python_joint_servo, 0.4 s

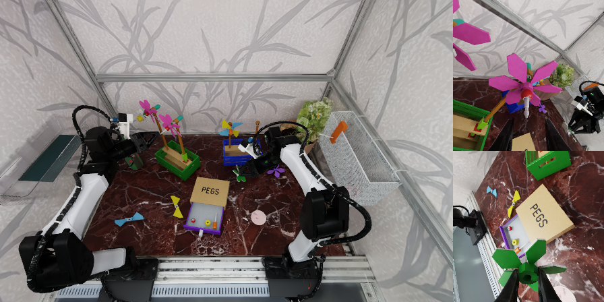R joints 11 94 83 -68 -46 -25, 303 -128 223, 1 72 -69, 65 -53 -55, 20. L joints 5 73 61 1 47 -30, 390 213 356, 72 -68 -14, -47 -63 61, 31. Camera -134 -61 878, 65 0 -76, -1 -100 0
right.servo_j([0.187, 1.646, 1.452, -1.180, -0.795, -0.442])
right.gripper.move(0.020)
left.servo_j([0.093, 1.274, 1.065, 0.016, 0.826, -0.526])
left.gripper.move(0.031)

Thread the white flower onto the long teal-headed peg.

right.servo_j([0.212, 1.712, 1.528, -1.199, -0.947, -0.422])
right.gripper.move(0.000)
left.servo_j([0.109, 1.138, 0.859, 0.063, 0.991, -0.446])
left.gripper.move(0.032)
